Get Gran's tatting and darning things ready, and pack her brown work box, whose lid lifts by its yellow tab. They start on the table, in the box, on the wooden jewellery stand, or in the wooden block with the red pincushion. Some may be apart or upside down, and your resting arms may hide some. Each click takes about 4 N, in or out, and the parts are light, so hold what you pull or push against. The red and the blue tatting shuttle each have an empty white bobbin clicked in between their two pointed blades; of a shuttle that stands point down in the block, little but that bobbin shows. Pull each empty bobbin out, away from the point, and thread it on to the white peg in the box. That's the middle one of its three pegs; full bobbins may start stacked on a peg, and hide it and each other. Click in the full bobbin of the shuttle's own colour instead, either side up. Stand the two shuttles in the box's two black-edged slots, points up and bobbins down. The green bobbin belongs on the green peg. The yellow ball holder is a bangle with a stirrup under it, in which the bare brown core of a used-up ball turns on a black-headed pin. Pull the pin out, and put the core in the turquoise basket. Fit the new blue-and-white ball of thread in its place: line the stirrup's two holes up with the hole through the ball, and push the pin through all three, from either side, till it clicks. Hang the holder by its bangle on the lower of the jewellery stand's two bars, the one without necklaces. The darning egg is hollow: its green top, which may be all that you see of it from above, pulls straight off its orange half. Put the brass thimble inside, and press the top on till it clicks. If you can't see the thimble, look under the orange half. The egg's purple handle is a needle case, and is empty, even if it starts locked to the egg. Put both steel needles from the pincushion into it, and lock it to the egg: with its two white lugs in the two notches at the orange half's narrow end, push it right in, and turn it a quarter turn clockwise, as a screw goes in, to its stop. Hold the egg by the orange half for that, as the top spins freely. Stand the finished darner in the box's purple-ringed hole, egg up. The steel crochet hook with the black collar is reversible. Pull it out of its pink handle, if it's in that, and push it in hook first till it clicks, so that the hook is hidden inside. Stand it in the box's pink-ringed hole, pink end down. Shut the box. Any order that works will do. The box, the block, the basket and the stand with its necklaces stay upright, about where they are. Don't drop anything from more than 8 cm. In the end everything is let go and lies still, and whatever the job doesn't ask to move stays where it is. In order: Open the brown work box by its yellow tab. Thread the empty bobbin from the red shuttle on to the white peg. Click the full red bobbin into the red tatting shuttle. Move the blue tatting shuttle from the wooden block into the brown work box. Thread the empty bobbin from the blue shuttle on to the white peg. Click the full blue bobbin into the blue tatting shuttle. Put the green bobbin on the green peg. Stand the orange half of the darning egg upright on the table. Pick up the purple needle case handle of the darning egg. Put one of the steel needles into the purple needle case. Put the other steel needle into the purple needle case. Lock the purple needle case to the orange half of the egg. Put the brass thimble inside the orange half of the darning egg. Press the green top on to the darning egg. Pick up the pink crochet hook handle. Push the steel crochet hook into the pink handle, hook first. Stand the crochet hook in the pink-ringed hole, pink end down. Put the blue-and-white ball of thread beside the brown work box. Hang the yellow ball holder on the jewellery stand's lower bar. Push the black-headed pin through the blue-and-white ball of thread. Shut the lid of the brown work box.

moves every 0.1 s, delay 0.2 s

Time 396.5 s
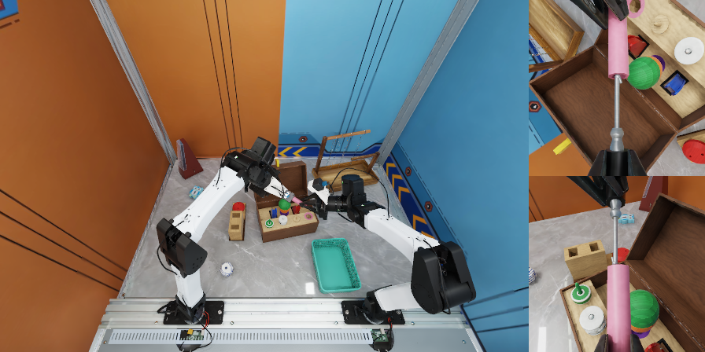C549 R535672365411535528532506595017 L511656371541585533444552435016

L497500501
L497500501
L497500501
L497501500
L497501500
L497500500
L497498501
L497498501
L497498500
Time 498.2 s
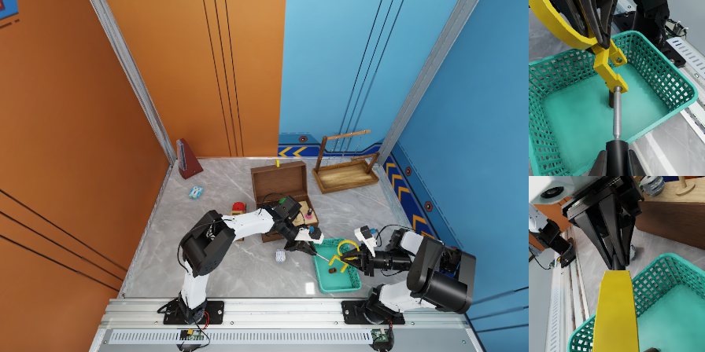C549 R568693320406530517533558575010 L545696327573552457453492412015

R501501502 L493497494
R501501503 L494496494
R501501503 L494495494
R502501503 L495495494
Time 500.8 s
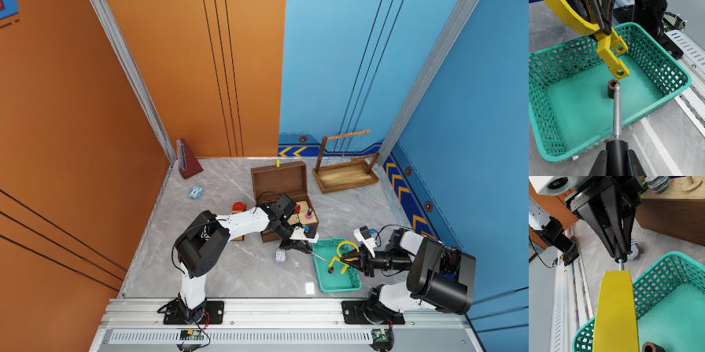C549 R568692319406531516532558575010 L540695327572554458453493412015

R495476509499498500491 L463483491499496498490
R491480511498496499491 L459488488498496498490
R484486517498492496491 L454494489497494497490
R480491523499491494491 L452496492498492495490
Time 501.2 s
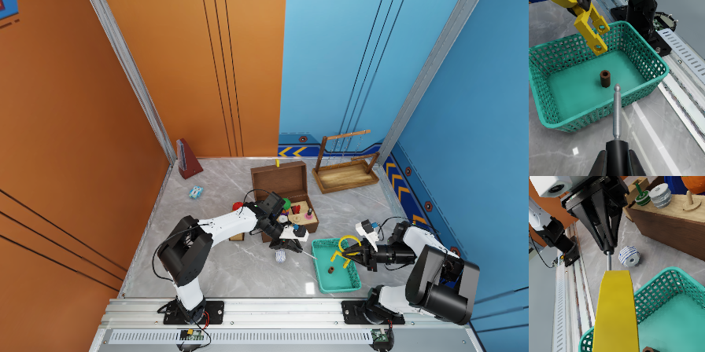C549 R567686322407533513531555578010 L530690325574555461457494410015

R473494533502488490491 L450500495498490494490
R468496541504487488491 L450502496499490493490
R463498546507487487491 L452504500500489491490
R461502548508488488491 L452507502500489491490
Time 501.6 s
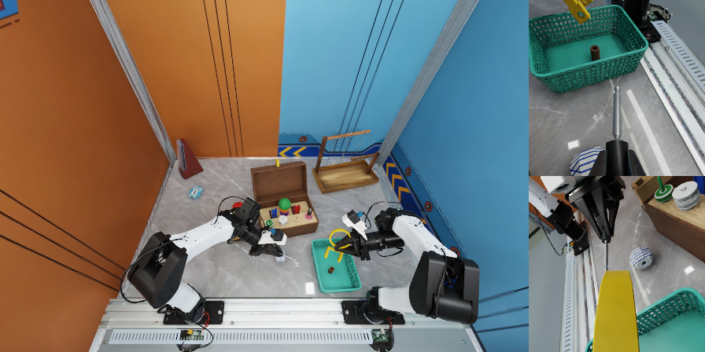C549 R559682326409541497521554581010 L512691323579553469468493406015

R457506543510490491491 L453512503500488490490
R453507539512491494491 L455514505501488490490
R449510529512493498491 L464515505501490490490
R446510524513495502491 L473515507502491491490
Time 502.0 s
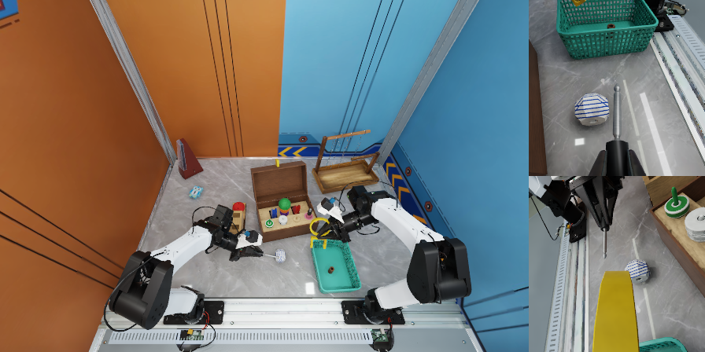C549 R546681335417552482511548587010 L495695325586548484485495401015

R451510517512498504491 L488516509503494491490
R455511512511499505491 L496519512502495492490
R458514505508501506491 L502519512503498494490
R457514500508501506491 L502518513503498495490
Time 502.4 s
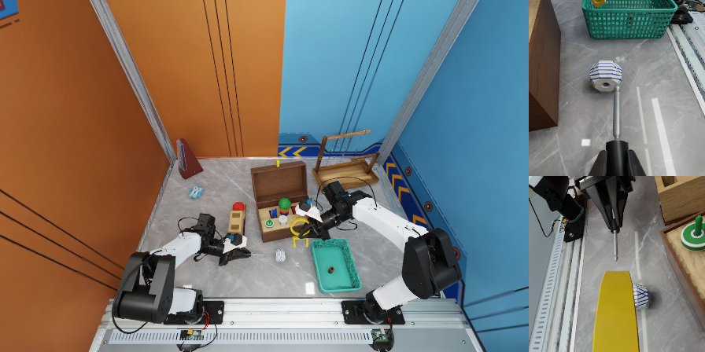C549 R530685336420555477503543590010 L485702326590544495496496400015

R463513502508501507491 L502514510502498495490
R469509506509502507491 L502510507501499496490
R479510513509503508491 L502504506500499496490
R485514514508503507491 L502500505500499496490
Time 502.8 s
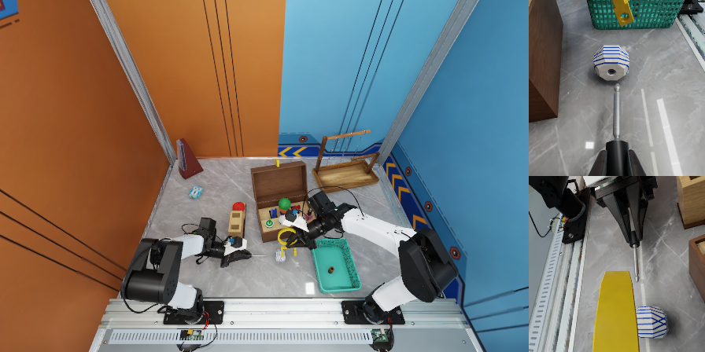C549 R520691331421555475501543590010 L485709328591542497497498400015

R489510514507502506491 L501498503499499496490
R490505513507501506491 L501499501497499497490
R490498513508500506491 L501499500497499497490
R491497511507500506491 L501499500497499497490
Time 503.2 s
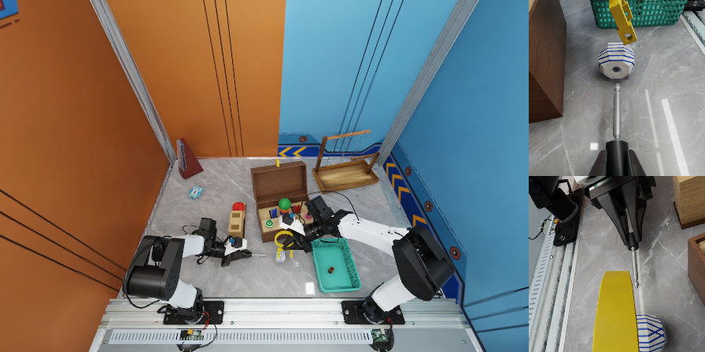C549 R518696331419555477503542591010 L485709329591542498497501400015

R492498509506500505491 L501499500497499497490
R493498509506500505491 L501498500497500497490
R493499508506500504491 L501498500496500497490
R493499508506500504491 L501498500496500497490
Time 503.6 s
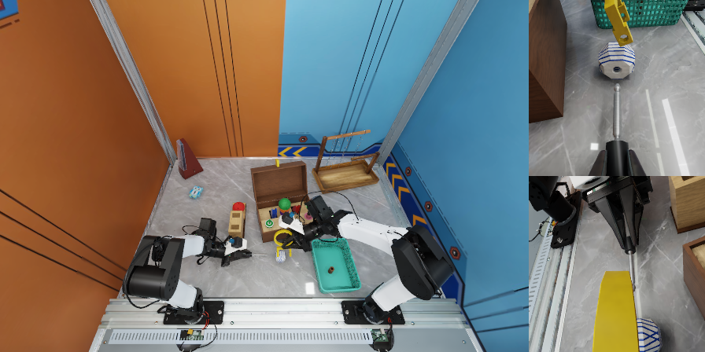C549 R518696332419554478503540591010 L485710330591542498498501400015

R493499508506500504491 L501498500496499497490
R493498508505500505491 L501498501497499497490
R493498508505500505491 L501498500497500497490
R493498508505499505491 L501498500497500497490
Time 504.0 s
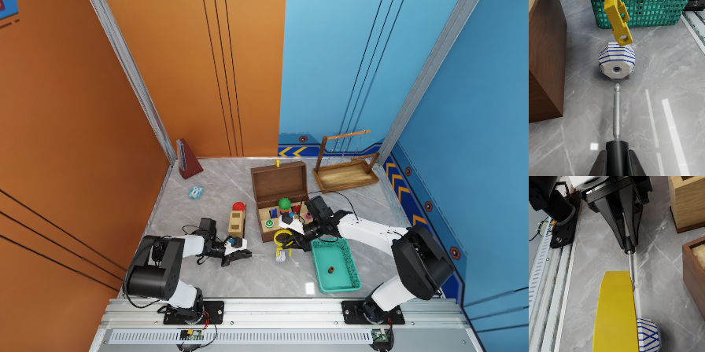C549 R517696332419554479503540591010 L485710329591542498498501400015

R493498508506499505491 L501498500497500497490
R493498507506499505491 L501498500497500497490
R493498508506499505491 L501498500496499497490
R493498508506499505491 L501498500496500497490
R493498507505499505491 L501498500497500497490
R493498508506499505491 L501498500497500497490
R493498508506499505491 L501498500497499497490
R493498508506499505491 L501498500497499497490
R493498508506499505491 L501498500497500497490
R493498508506499505491 L501498500497500497490
R494498507505499504491 L501498500497500497490
R495497505505499504491 L501498500497500497490
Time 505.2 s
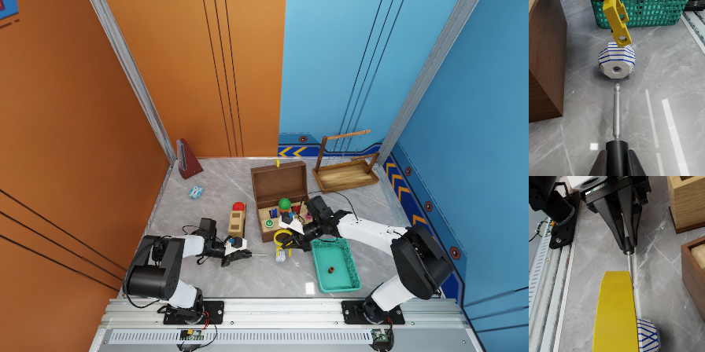C549 R517696333419554479503540592010 L485710329591542498498501400015

R496496504504500503491 L501498500497500497490
R496496503503500503491 L501498500497500497490
R497496503503500503491 L501498500497500497490
R497496503503500503491 L501498500497500497490
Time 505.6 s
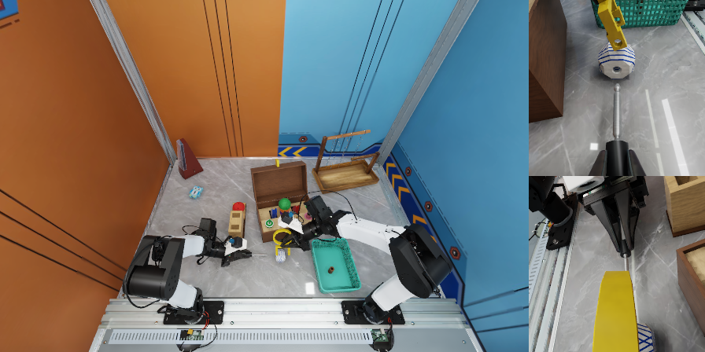C549 R517696333418553480502538592010 L485710329591542498498501400015

R497496502503500503491 L501498500497500498490
R497496502502500503491 L501498501
R497496503502500502491 L501498502
R497495503502500502491 L500498503
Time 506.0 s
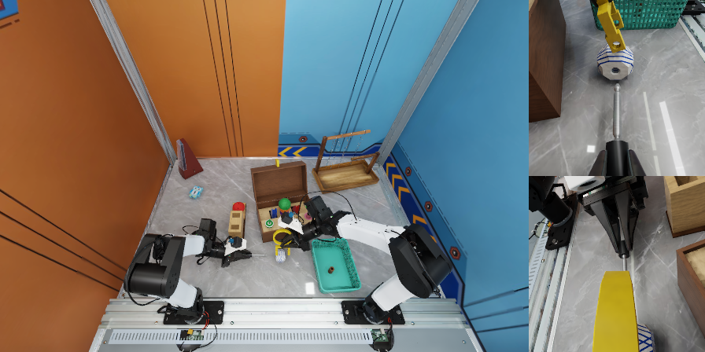C549 R517697333418553480502538592010 L486710329592540497498499400015

R497495503502500502491 L500498503
R497495503502500502491 L500498503
R497495503502500502491 L500498502
R497495503502500502491 L500498502
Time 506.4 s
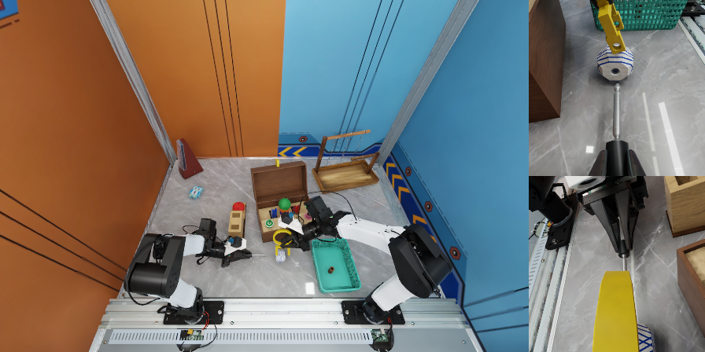C549 R517697333418553480502538592010 L486710329592540497498498400015

R497495503502500502491 L500498503
R497495502502500502491 L500498503
R498496502 L501498503
R498496502 L501498503
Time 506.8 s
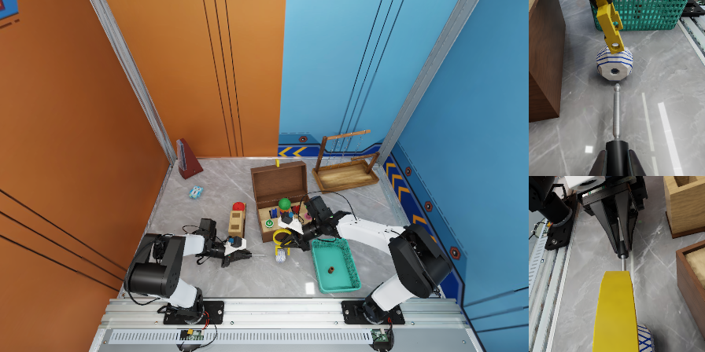C549 R516697334417553480502537593010 L486710329592540497498498400015

R499497501 L501499502
R499497501 L500499502
R499497501 L500499502
R499500501501499502491 L501499502
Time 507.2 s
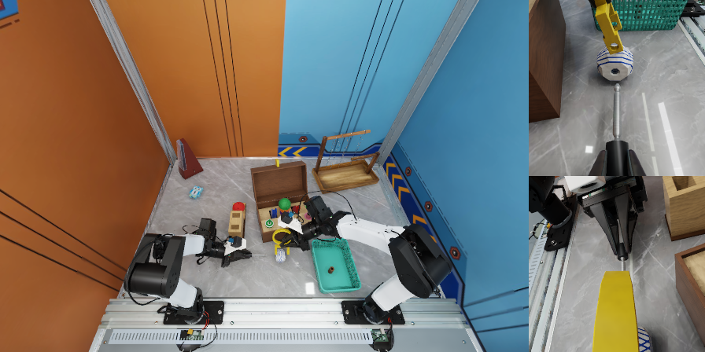C549 R516696334417553481502536593010 L486709329592540497498498400015

R498503502500499504491 L501499502
R497504502500499504491 L500499502
R499508500499499503491 L500499502
R500509499 L501499502
R501509498 L501499502
R501509499 L500499502
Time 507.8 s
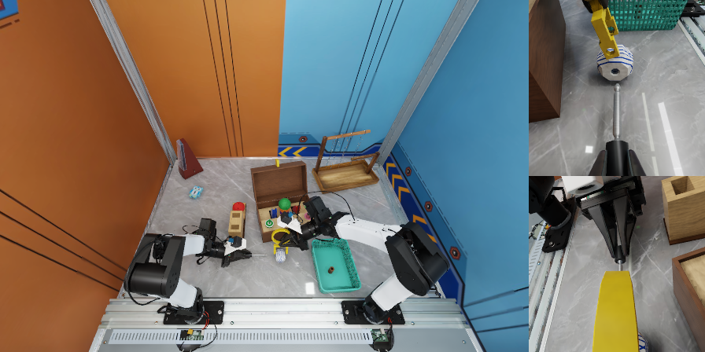C549 R515697335416551481500535594010 L486709329592540497498498400015

R501510498 L500499502
R501510499 L501499502
R501511498 L501499502
R501511498 L500499502
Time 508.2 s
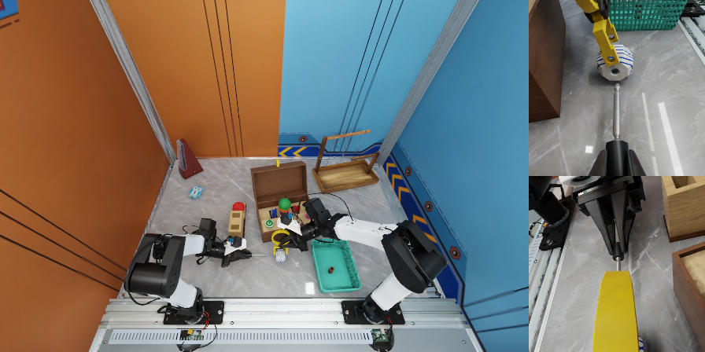C549 R515700335416551481500535594010 L486709329592540497498498400015

R501511498 L500499502
R501509498 L500499502
R501508498 L501499502
R501509497497500501491 L501499502
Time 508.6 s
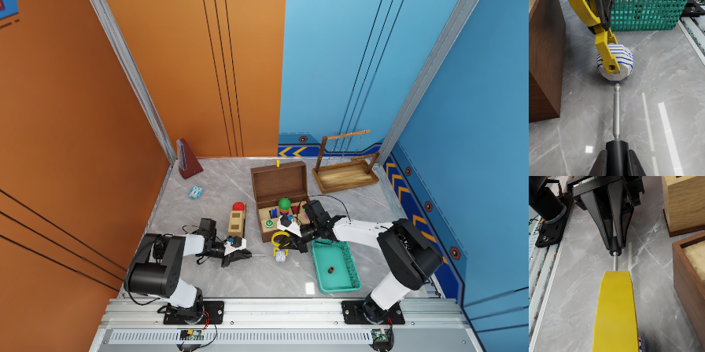C549 R515703335416551481500535594010 L486709329592540497498498400015

R502510496497500501491 L501499502
R502509496497500501491 L500499502
R502505497 L500499502
R501502498 L500499502
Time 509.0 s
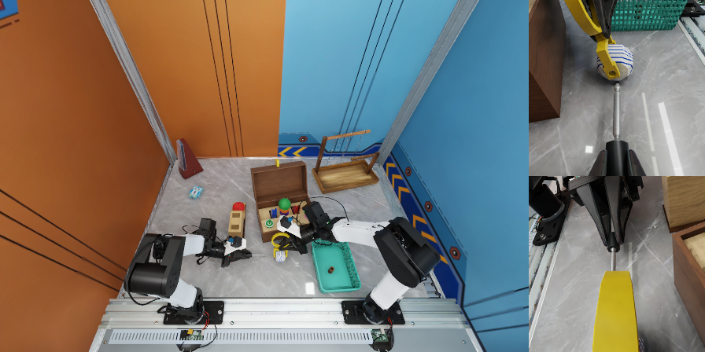C549 R515705334416550481500536593010 L486709329592540497498498400015

R501501498 L500499502
R501502498 L501499502
R501502497 L501499502
R501502497
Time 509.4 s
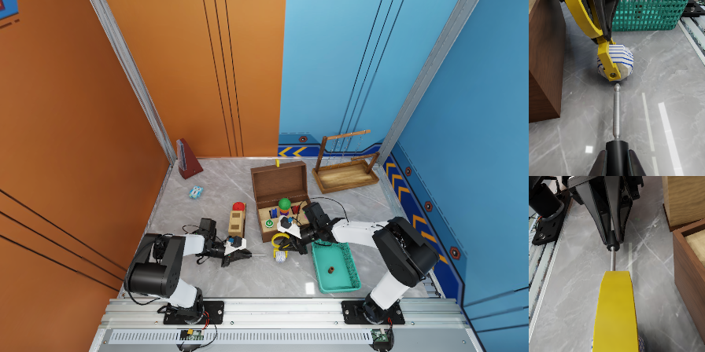C549 R515706334415550481500535593010 L486709329592540497498498400015

R502502497
R502503497
R502503497
R502503497
R502503497
R502503497
R502502498
R501501499
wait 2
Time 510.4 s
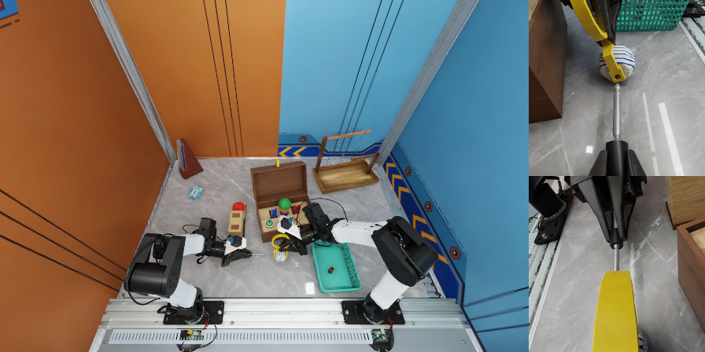C549 R515706334415550480500537593010 L486709330592540497498498400015

hold
L505503499
L510507497
L514510496
L514514494
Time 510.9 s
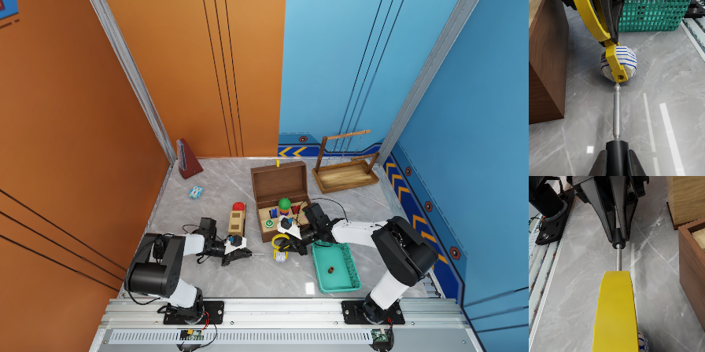C549 R515706333415549480499537593010 L486709330592539498498499400015

L509511498
L503507503501497501490
L499505504502497502490
L498505502501498502490
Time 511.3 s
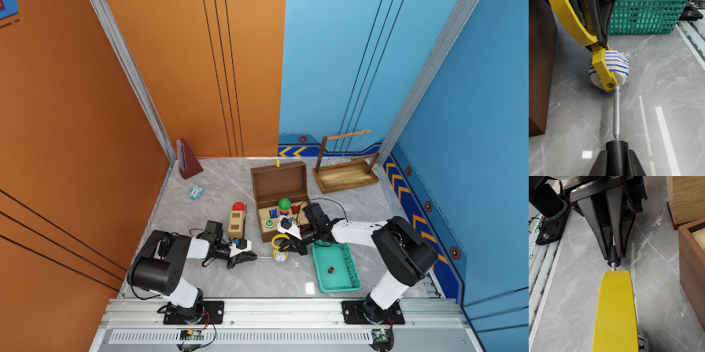C549 R515706333415549480499537593010 L491711328593537495496497400015

L498507499500498503490
L498507498500499503490
L498507498500499503490
L497507498500499503490
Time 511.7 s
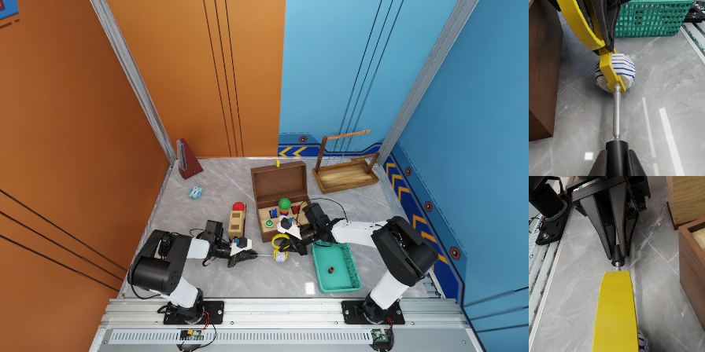C549 R515706333415549479499537593010 L491711329593537497497498400015

L497507498500499503490
L497507498500499503490
L498507497500499503490
L498507497500499503490
L497506498500499503490
L497507498500499503490
L497507497500499503490
L498507497500499503490
L498507497500499503490
L497507497500499503490
L497507497500499503490
L497507497500499503490
L497507497500499503490
L497507497500499503490
L498506497500499503490
L498506498
L498506498
L498505498
L498505498
L498505498500498503490
L499506498500498504490
L499505498500498504490
L499504499501498503490
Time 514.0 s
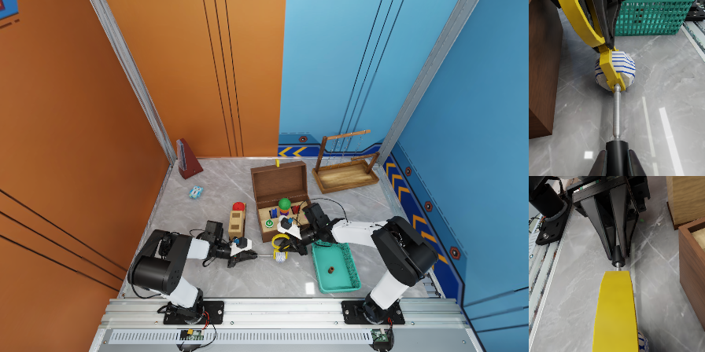C549 R515706333415549479499537593010 L491711329593537497497498400015

L499503500502498503490
L499502500502499502490
L499501501502499502490
L499501501502499502490
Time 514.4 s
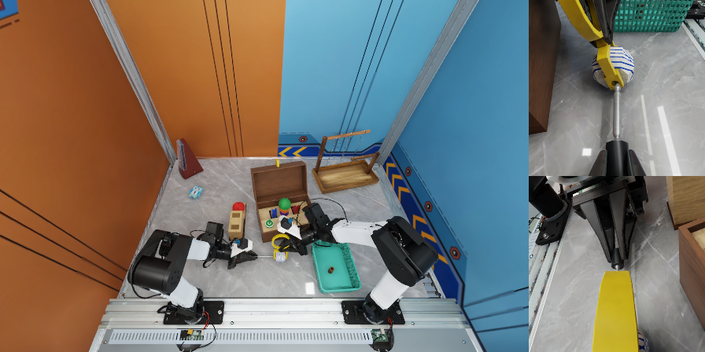C549 R515706333415549479499537593010 L491712328592539497498496400015

L499501501502499502490
L499501501502499502490
L499501501502499502490
L499501501502499502490
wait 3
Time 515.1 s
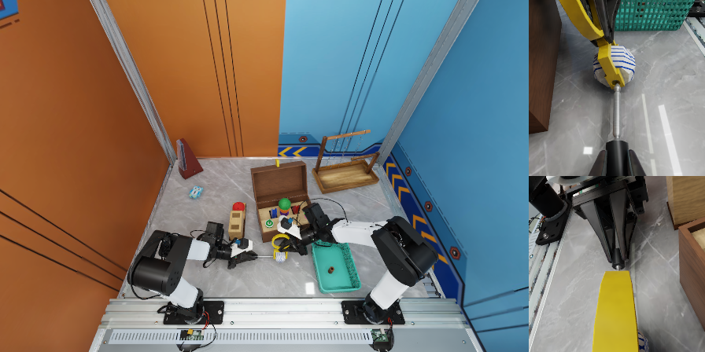C549 R515706333415549479499537593010 L491713329592540498499497400015

hold
hold
hold
hold
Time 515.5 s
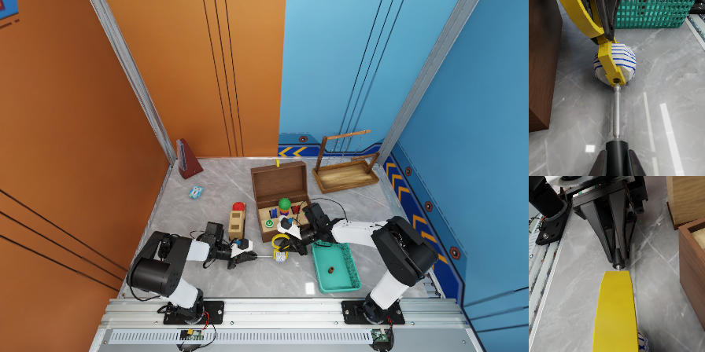C549 R515706333415549479499537593010 L491713329591541499499498400015

L502499500
L505499500
L507499500
L507500501
L508500502
L508500501
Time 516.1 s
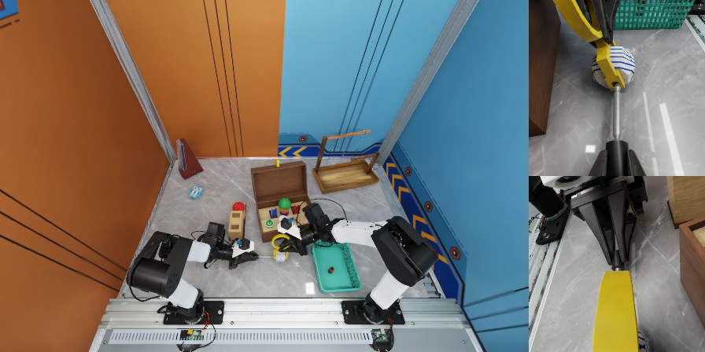C549 R515706333415549479499538593010 L492713328591541498499498400015

L509500501
L509500501
L507501501
L507501501
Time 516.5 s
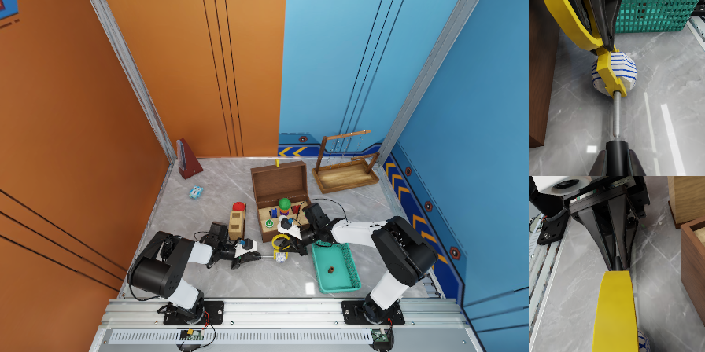C549 R515706333415549479499538592010 L495712328591541498499499400015

L508501501
L509501501
L509501501
L510501501
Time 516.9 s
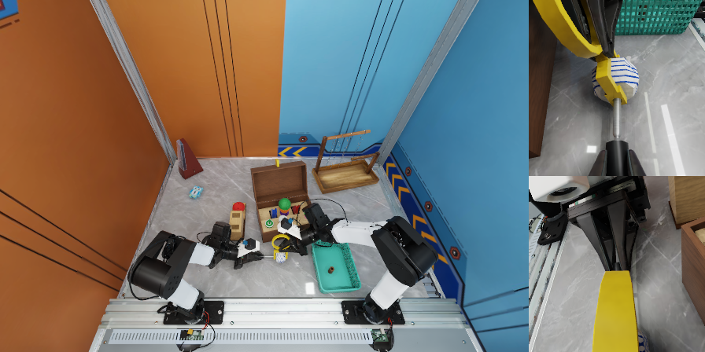C549 R515706333415549479499538592010 L497712328591541499499499400015

L509501501
L509501501
L509501501
L508501501
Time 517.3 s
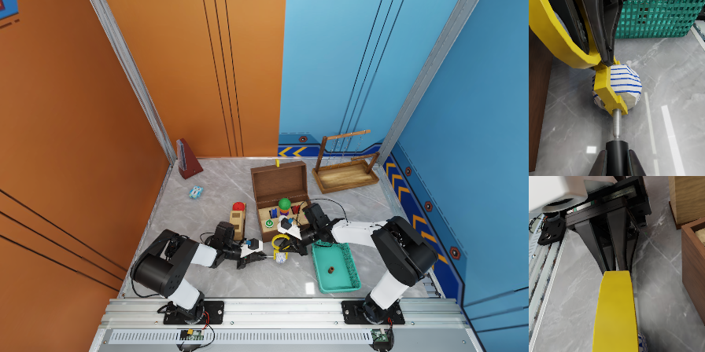C549 R515706333415549479499538592010 L500712328591541499499498400015

L509500501
L509500501
L508500501
L508500501
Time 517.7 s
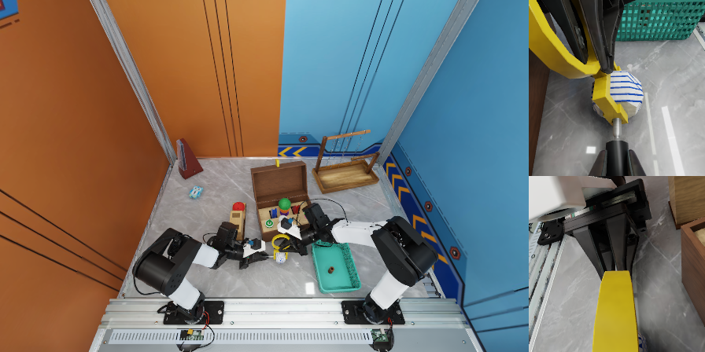C549 R515706333415549479499538592010 L502712328591541499500498400015

L510500501
L508500501
L506500501
L504499501
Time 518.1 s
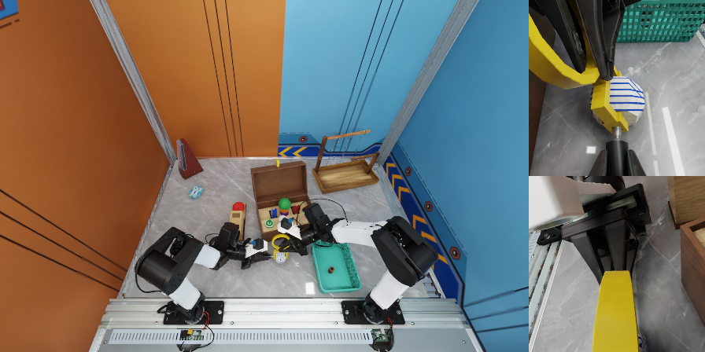C549 R515706333415549479499538592010 L504713328591542500500498400015

L504500501
L503500501
L503500501
L503500501
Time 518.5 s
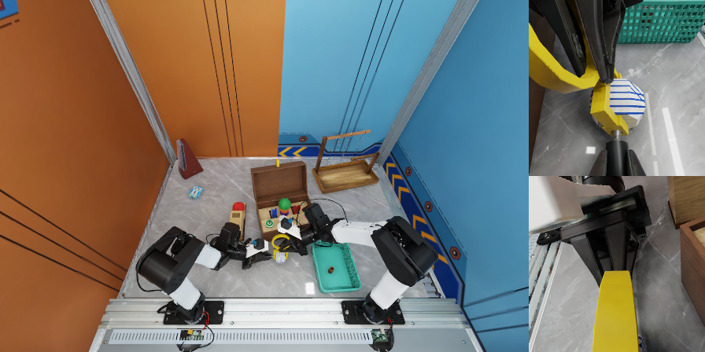C549 R515706333415549479499538593010 L504713328591542500501498400015

L503499501
L503499501
L503499501
L503499501
L503500501
L503499501
L503499500
L503499500
L503499500
L503499500
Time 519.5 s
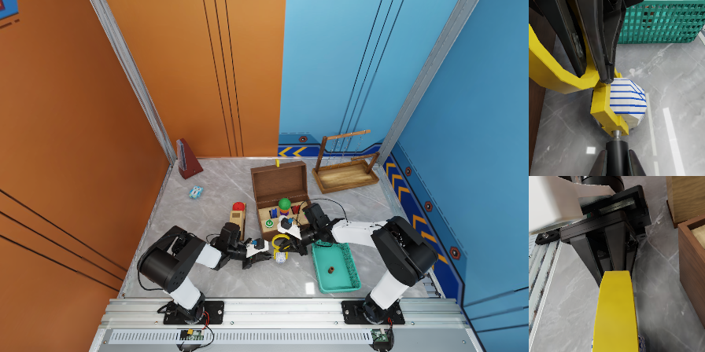C549 R515706333416550480500538593010 L505713329591541500501498400015

L502499500
L502499500
L502498499
L502498499
L502498499
L502498499
L502498499
L502498499
L502498500
R499498499 L501499501501501498490
R498498498500499501491 L499500502
R497497498500498501491 L502498501502502497490
R496495499501498502491 L504496499502503497490
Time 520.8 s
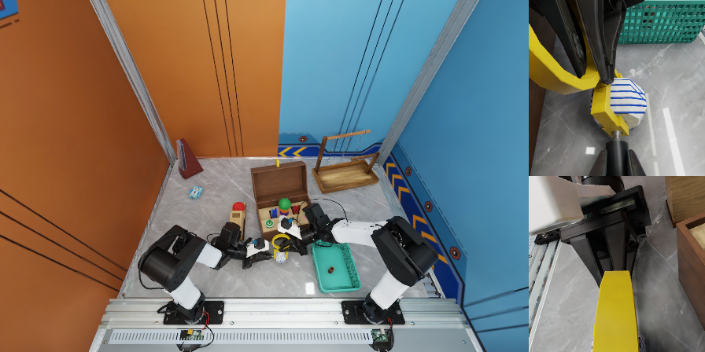C549 R515706334416550480500538593010 L505713329591541499500498400015

R495494499501498503491 L505494500503503497490
R494492500502497503491 L507492500504503497490
R493491500502497504491 L508490500504503496490
R493491500503497504491 L509490500505503495490
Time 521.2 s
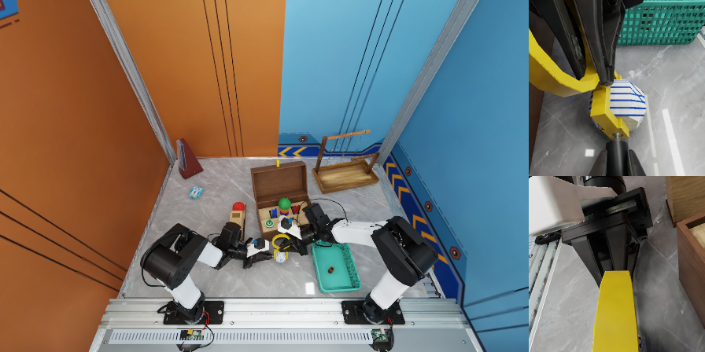C549 R515706333416549479500538592010 L506713329592540498499498400015

R493492500503497504491 L508490500504503496490
R492491501504497505491 L510489500505503495490
R492490501504497505491 L509489500505503495490
R492490501504497505491 L508489501505503495490
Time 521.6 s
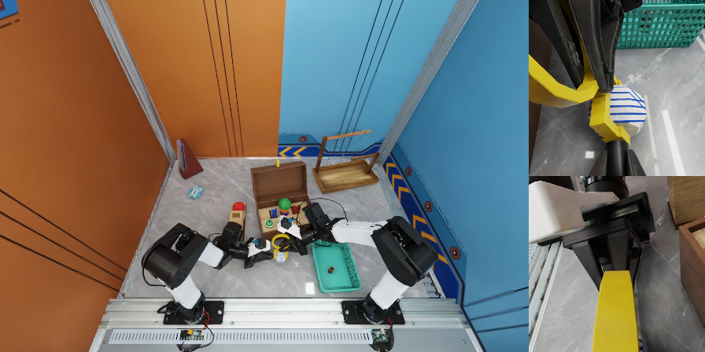C549 R515706333415549479499538592010 L507713329592540498498498400015

R492490501504497505491 L508489501506503495490
R491490502505497505491 L507489502506503495490
R494493502504498504491 L504492502505502497490
R497495503503499502491 L501495503504500498490
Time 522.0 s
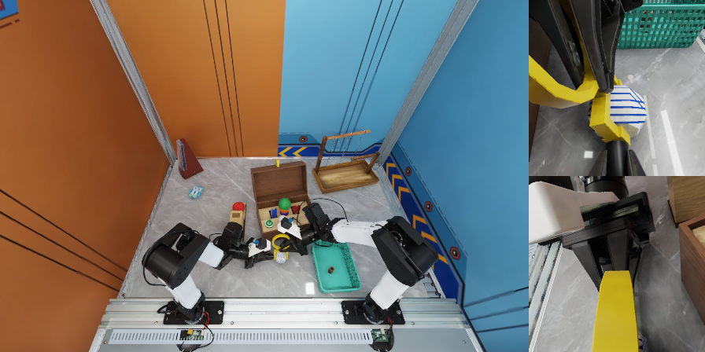C549 R515706333416549479499539592010 L507713329592540498499497400015

R499498503502500501491 L498499503502499500490
R501501502501500500491 L496502503501498501490
R500501502 L496502503
L497502502
L497502502
L497502503
L496502502
L497502502
L497502502
L497502502
L497502502
L497502502
L497502502
L497501502
